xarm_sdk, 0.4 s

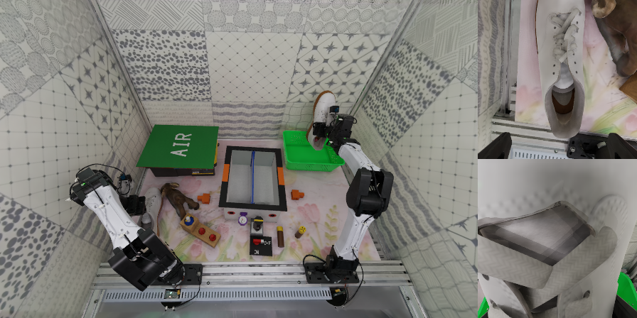R 614 -363 248, 93 2 -37, 0 -100 -4, 76. L 173 460 200, 18 2 -98, 14 -99 0, 85. Camera -132 80 886, 63 -2 -77, -1 -100 2
right.set_servo_cartesian([613.5, -362.9, 247.8, -173.9, -68.0, -5.6])
right.set_gripper_position(711)
left.set_servo_cartesian([172.6, 460.0, 200.1, 179.8, -10.6, 8.3])
left.set_gripper_position(795)

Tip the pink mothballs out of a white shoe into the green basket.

right.set_servo_cartesian([621.5, -364.8, 270.1, -29.1, -86.5, -150.3])
right.set_gripper_position(334)
left.set_servo_cartesian([172.8, 460.1, 200.1, 179.8, -10.6, 8.3])
left.set_gripper_position(800)
